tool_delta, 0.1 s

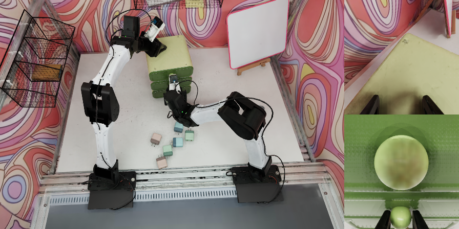R -16 819 590, -16 29 94, 99 0 17, 24. L -66 689 728, 62 56 55, 65 2 -76, 51. Camera 933, -2 88 47, 100 2 0

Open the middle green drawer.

R497499490501500500489 L491502504498497498499
